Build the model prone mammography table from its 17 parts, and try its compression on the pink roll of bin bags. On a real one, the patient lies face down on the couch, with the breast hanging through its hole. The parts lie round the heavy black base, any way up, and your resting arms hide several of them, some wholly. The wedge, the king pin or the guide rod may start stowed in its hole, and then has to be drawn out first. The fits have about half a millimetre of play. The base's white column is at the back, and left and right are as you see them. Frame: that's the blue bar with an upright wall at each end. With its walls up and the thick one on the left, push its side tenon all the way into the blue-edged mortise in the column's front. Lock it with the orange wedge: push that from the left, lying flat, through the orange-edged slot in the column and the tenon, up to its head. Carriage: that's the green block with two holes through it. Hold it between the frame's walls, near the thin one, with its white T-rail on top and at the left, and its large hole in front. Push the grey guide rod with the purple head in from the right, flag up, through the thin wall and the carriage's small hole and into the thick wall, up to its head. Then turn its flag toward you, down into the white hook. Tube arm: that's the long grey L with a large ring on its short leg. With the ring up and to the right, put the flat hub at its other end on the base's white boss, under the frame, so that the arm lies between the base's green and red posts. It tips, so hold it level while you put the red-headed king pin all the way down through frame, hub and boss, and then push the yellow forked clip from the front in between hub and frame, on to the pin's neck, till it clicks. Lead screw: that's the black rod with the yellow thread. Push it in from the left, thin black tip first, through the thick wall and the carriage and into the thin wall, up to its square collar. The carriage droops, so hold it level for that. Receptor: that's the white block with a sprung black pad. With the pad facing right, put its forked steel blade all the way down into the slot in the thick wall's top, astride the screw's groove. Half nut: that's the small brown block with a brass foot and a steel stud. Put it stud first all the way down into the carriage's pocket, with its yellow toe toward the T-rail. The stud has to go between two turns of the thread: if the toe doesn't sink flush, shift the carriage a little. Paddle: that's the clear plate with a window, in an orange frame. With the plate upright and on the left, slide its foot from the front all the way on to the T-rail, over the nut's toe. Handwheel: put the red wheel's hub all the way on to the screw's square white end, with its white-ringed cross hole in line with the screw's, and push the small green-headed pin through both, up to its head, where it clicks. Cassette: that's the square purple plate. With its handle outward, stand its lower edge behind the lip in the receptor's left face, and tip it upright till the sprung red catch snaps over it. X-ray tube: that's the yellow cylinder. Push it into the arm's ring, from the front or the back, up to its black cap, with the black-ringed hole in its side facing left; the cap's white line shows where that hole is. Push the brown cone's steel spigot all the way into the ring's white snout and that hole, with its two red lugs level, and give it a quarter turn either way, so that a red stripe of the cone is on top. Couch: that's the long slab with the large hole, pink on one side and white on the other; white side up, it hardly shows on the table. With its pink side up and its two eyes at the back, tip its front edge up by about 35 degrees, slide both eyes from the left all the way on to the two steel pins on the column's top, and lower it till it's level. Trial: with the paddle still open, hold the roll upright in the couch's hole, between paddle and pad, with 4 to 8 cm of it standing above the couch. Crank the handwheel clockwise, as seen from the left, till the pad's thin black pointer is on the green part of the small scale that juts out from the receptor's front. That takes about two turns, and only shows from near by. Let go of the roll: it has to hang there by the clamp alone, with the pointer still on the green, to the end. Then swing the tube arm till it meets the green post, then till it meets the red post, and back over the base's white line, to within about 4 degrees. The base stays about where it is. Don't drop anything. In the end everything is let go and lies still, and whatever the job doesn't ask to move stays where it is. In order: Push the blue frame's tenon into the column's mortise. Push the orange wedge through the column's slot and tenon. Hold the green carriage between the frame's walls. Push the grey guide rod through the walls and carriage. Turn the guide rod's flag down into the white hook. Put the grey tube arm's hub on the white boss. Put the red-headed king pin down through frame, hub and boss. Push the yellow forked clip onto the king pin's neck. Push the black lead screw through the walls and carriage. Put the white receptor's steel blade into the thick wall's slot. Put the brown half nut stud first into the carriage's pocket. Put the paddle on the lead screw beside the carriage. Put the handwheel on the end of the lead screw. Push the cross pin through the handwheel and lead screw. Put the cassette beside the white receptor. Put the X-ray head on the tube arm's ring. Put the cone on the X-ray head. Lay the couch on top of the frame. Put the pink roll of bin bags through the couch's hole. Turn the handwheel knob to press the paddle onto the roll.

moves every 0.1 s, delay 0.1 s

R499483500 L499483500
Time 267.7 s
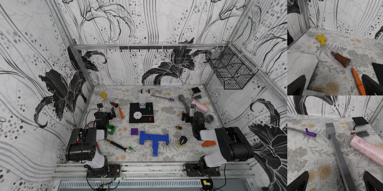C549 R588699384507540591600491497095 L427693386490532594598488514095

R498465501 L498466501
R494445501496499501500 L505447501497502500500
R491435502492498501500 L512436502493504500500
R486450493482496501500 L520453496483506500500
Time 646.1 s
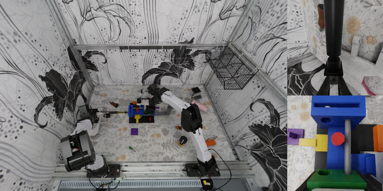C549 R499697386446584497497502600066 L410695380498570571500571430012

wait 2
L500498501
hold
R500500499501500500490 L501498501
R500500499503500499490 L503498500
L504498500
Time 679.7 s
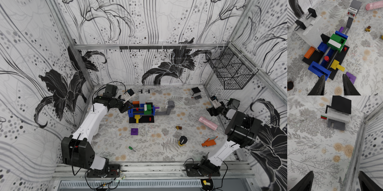C549 R636701397490566575589472537079 L479662372562570536550500414029

R493500549505502516500
R489508546501501516500
R486511540498501515500
R486511536497500513500
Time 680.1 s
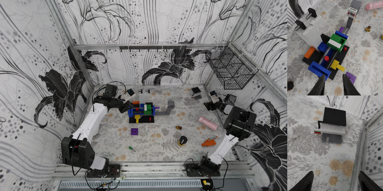C549 R635702412482561578593484533079 L479662372562570536550500414029

R487511528496500512500
R488512520496500510500
R489512516496500508500
R488512513497500506500
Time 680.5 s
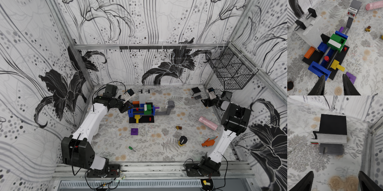C549 R634705421478561576594493533079 L479662372562570536550500414029

R489510512497500505500
R490509511498500505500
R492508512498500504500
R493508511498500504500
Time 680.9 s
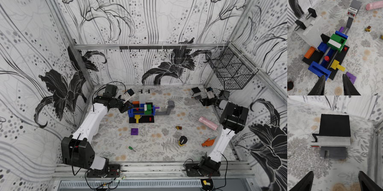C549 R632707423476561575594497533079 L479662372562570536550500414029

R492508511498500503500
R492507509498500503500
R493506506
R495505505
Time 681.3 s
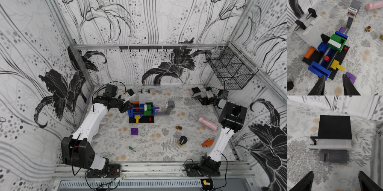C549 R631708426475561575594498533079 L479662372562570536550500414029

R496505504
R496505504
R496505504
R497504503
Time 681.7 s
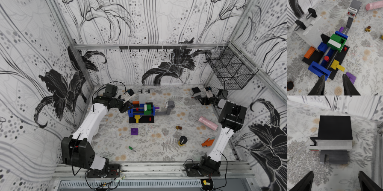C549 R630709426474562574594499533079 L479662372562570536550500414029

R498502502
hold
hold
hold
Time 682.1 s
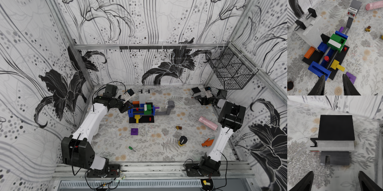C549 R630710427474562574594501533079 L479662372562570536550500414029

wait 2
R497505507
R496510512501499499500
R495512514
R495511513
R498507512
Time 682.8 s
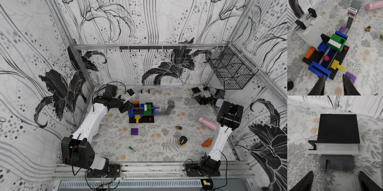C549 R628712429472562573594501534079 L479662372562570536550500414029

R501502513502501498500
R502501512503501498500
R501502510502501499500
R500504509
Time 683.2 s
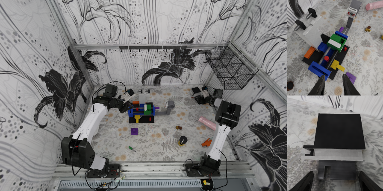C549 R627715433472562573594501535079 L479662372562570536550500414029

R500504509
R500503509
R501501506
R502499505502501498500
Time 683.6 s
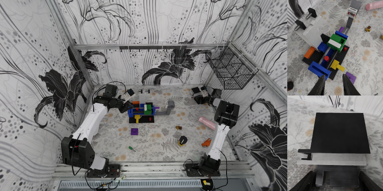C549 R626717434472562573594502535079 L479662372562570536550500414029

R503498503502501498460
R503498503502501498460
R502498503502501498460
R502499503502501499460
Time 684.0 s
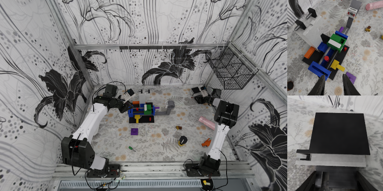C549 R626717435472562573594502534066 L479662372562570536550500414029

R502498503502501499460
R502498502
R502498502
R501499501
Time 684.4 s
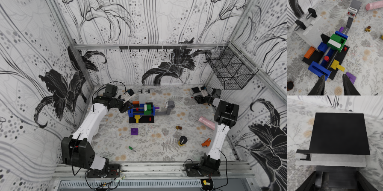C549 R626717435473562573594501533066 L479662372562570536550500414029

hold
hold
hold
hold
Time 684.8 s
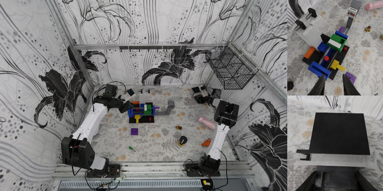C549 R627717436474562574594500533066 L479662372562570536550500414029

hold
R497495497
R496491496
R492487493499501500490
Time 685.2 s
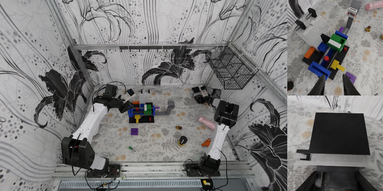C549 R627717436474561575594500533066 L479662372562570536550500414029

R489484489
R478484481498503500490
R471483477499504500490
R466483475500506499490
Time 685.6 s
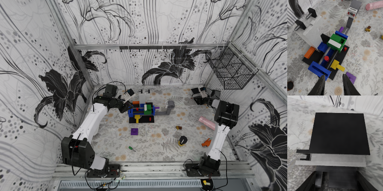C549 R624717432474562574595501532066 L479662372562570536550500414029

R466483478502507499490
R468482479503508499490
R471482479503509499490
R473482479503509500490
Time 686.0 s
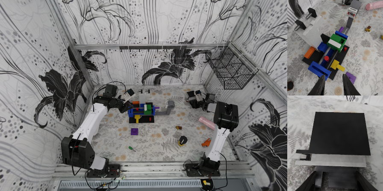C549 R610717421478564574596501528066 L479662372562570536550500414029

R473481480503509500490
R475481482504509499490
R478481485504509499490
R484481490504508499490
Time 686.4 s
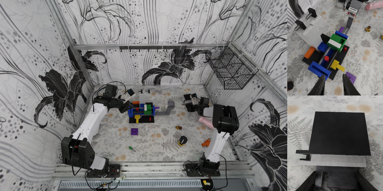C549 R600717412482565574597501522066 L479662372562570536550500414029

R493481497504507500490
R496481499505507500490
R496481498505506499490
R495481497505505499490
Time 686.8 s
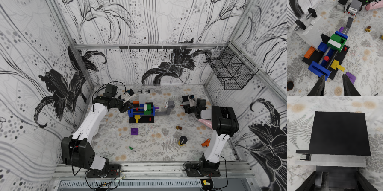C549 R595717409486565575598501518066 L479662372562570536550500414029

R495480498504504499490
R496480500505504499490
R496480500505504499490
R495481500505504499490
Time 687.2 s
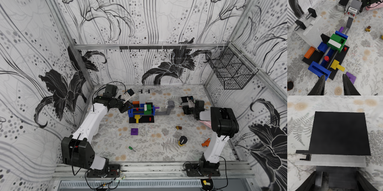C549 R593717406488565575599501516066 L479662372562570536550500414029

R496480501505504500490
R498480503505503500490
R501481504505503500490
R502481506505502499490
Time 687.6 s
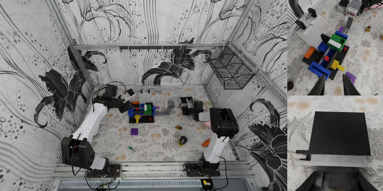C549 R591717405489565575599501514066 L479662372562570536550500414029

R502481506505502499490
R502481506505502499490
R502480506505502499490
R502481506505502499490
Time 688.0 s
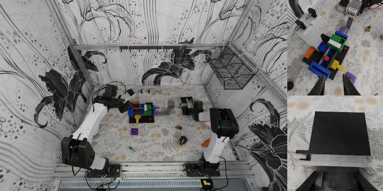C549 R591716405489565575599501513066 L479662372562570536550500414029

R501485505504501499490
R501493503
R500498502
hold
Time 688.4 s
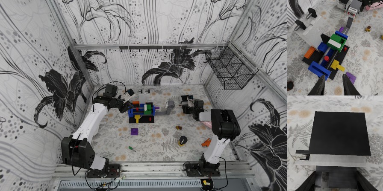C549 R591712406491563577599500512066 L479662372562570536550500414029

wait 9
R495486504505497505490 L507497499500508499500
R489473507509493509490 L514493498500516499500
R484459509513489512490 L519489497501522497500
R481449509516487514490 L522486494502525496500
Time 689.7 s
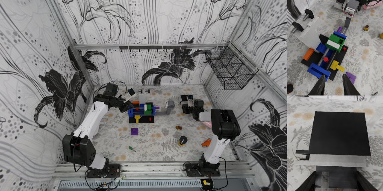C549 R589710406486560579599503515066 L480661373564570532544500410029

R485456508513490511490 L517488491501520496500
R486455505513489511490 L517487490502520495500
R486455502513488511490 L517487489502521493500
R489461501511489510490 L515488491501519494500
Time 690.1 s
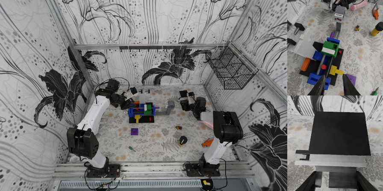C549 R583699408472548583596511527066 L484658373570568521527501404029

R486457499513488509490 L517487491501520492500
R482455497514486509490 L518486490502521491500
R484461497512487508490 L515487490501518492500
R480460494512486507490 L516486489501518490513
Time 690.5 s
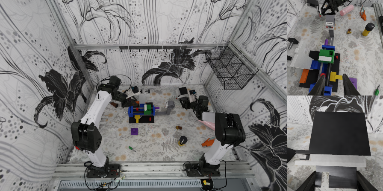C549 R579689409459537583591515538066 L488655373577564510511503401029

R475460491512484507490 L517484489502518489513
R478465491511486505490 L516485490502516489507
R474464488512485505490 L517483491502517488529
R468464485513483504490 L518481492502517486529
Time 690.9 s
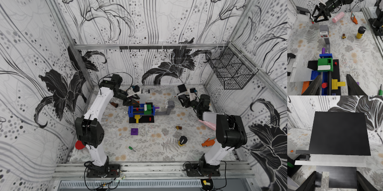C549 R574681407449527581586517548066 L492652373581558502498506400041

R470470486511484504490 L516483493502515487515
R467472482511483503490 L519483492501515486525
R466475480511483503490 L521480492502515485525
R469479480509485502490 L521480493502513486513
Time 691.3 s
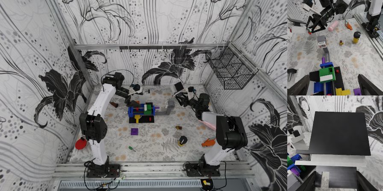C549 R564671404436516575577513563066 L497648374587549492483513402088

R466480477510484502490 L525482493500510488500
R465483475509484502490 L528483494498506491500
R468487476508486502490 L529484496497504493500
R467488473508485502490 L520488498497502495500
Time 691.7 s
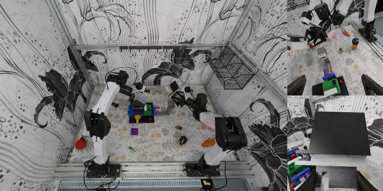C549 R553665399425507565566507575066 L504643373589542485475519405094

R467488472509485501490 L510493501496501496500
R469488473509486501490 L504497502496500497500
R468488470509486501490 L502498502496500497500
R468489468509486501490 L501498500496500497500
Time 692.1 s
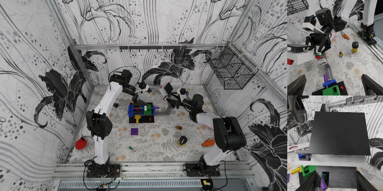C549 R542661393415501553553501585066 L508642372590541483474519406094

R471491470509487501490 L501498500496500497500
R473491469509487501490 L501498500497500498500
R477493470508488501490
R480495472507489501490
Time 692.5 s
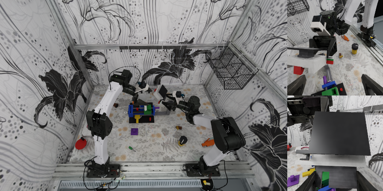C549 R532657385409496541542493591066 L508641372590539482474518405094

R484496477505491501490
R488498480504493501490 L499498500
R491500483503495500490
R492501485502495500490
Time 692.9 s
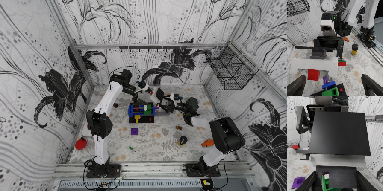C549 R525654377405491530531486594066 L508641372591538482474517405094

R494502487501496500490
R496502489501497500490
R495503488500497500490
R496504489499497500490
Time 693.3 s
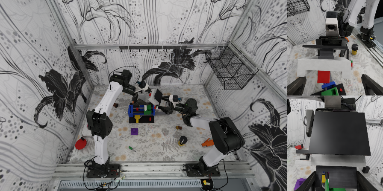C549 R523653374404490526527483595066 L508641372591538482474517405094

R496504490499497500490
R498505493
R500506496
R501507498497501499490
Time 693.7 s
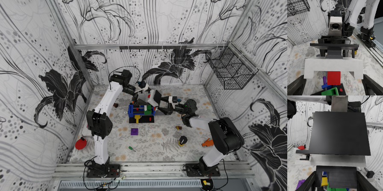C549 R521652372403488521523480595066 L508641372591538482474517405094

R501508499496501499490
R501509499496501499490
R502508499496501499490
R502507500496501499490
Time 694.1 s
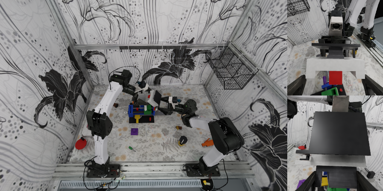C549 R521653371403488521523480595066 L508641372591538482474517405094

R501504501497501499490
R501502501
R501502502
R501502502
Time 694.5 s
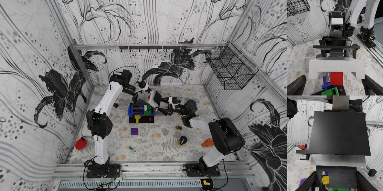C549 R521653371403489521523482596066 L508641372591538482474517405094

R501502502
R500501502
R501501501
hold
